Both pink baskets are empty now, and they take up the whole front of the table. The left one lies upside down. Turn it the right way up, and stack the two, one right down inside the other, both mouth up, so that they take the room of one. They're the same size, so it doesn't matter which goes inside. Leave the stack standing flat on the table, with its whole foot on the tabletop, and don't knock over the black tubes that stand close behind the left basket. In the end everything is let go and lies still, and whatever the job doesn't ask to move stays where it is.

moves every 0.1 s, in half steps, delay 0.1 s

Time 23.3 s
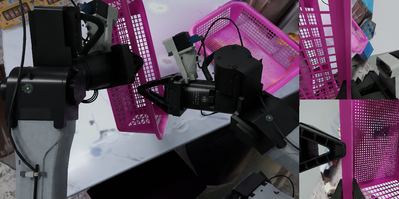C563 R495622317407528525538570560014 L495610327559558556578441480014

R519466513508500486490 L459472462498500499517
R517448515515500492490 L465480468498500499508
R525428523527498493490 L465478460502502499515
R535430524525496486490 L466488443501504498515
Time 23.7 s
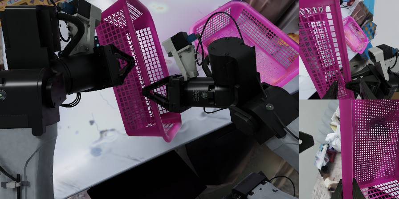C563 R498625319412541524547570554014 L488607324558558557579441481039

R539438531524496482490 L457490428499504498507
R545442539527494478490 L457500422501504498510
R555448542530492475490 L463518422501504498510
R547452540530490479490 L474528437499504498505
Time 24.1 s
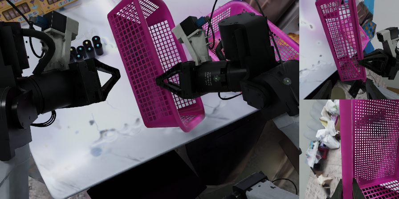C563 R506622324420555525559563552014 L480606314557558558579441481057

R548460544531488477490 L479530447
R554470546528488474490 L483534454499506498500
R555476548527488476490 L486534459497506497500
R559482551528490474490 L495522472
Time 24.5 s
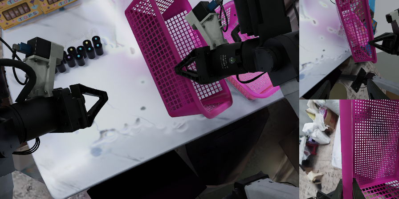C563 R516621330429566524567552553014 L474610306558558558579441481059

R563488552528490472490 L505512483
R568494556527490470490 L508510488
R569500558525492467490 L507510489
R569506558523492467490 L507510489
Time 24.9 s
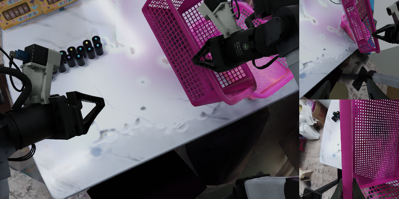C563 R527623337439575525572541556014 L473611304558557557578442479059

R572510557522492465490 L505508489
R549500540519492474490 L505506491
R551504541517494474490 L503504495
R555508542518494472490 L501502496
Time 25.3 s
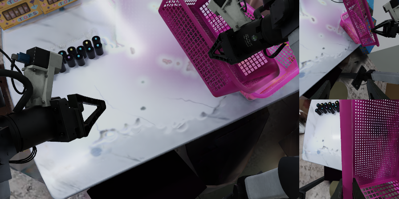C563 R536628344450583526577527558014 L474612303559557556578441479059

R569516552517496467490
R573526553514498464490
R574528555514498462490
R568526554516498463490
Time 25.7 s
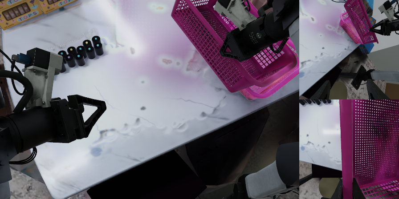C563 R545634350463589527579515559014 L474612303560557556577440479059

R569532550515498461490
R569544545510498457490
R561548533504500462490
R556552530502500461490
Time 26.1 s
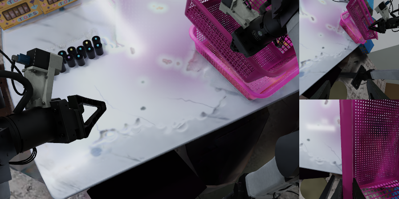C563 R554640358479592533580497560014 L474612303560557556577440479059

R551546524504502462490
R546540523506502464490
R539532517504502470490
R528526512502502478490
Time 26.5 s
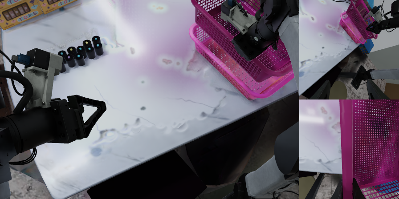C563 R561648361494594533579484560014 L474612303560557556577440479059

R518522509502500484490
R512520509503500488490
R510518509503498490490
R508516508504498493490
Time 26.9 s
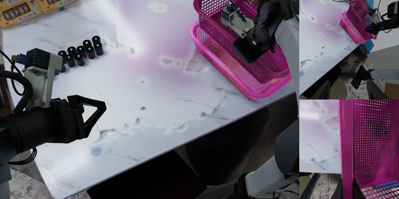C563 R563652362499594533578480559014 L474612303560557556577440479059

R508514508504498493490
R508514508504500493490
R509508506504500493490
R507502506503500495490
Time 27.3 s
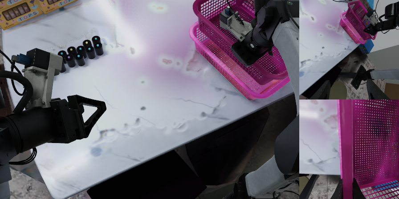C563 R564655362500594533577479560014 L474612303560557556577440479059

R507498506503500495490
R506496508505500495490
R506496508505500495490
R507496506505500495490
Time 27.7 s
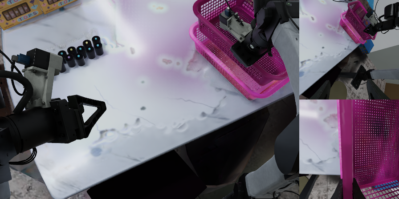C563 R564655363501594533577479560014 L474612303560557556577440479059

R505496503
R504496501
R502494501
R500496500
